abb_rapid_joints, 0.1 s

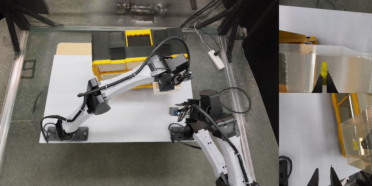R joints 18 21 41 -74 -20 -68, 96 -217 158, 42 50 -76, 89 -7 45, 17. L joints -67 136 143 -77 0 17, 210 -176 163, 15 -32 -94, -99 -13 -11, 5. Camera -127 1 934, 35 -5 -93, -1 -100 5
T_ROB_R: MoveAbsJ [17.9,21.2,40.6,-73.6,-19.9,-68.1], vmax, fine, tool0;
T_ROB_R: g_MoveTo 16.9;
T_ROB_L: MoveAbsJ [-66.6,135.7,143.2,-77.5,0.2,17.2], vmax, fine, tool0;
T_ROB_L: g_MoveTo 5.3;

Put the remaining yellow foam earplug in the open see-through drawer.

T_ROB_R: g_MoveTo 16.3;
T_ROB_L: MoveAbsJ [-66.6,136.7,145.0,-78.3,1.1,15.8], vmax, fine, tool0;
T_ROB_L: g_MoveTo 4.7;
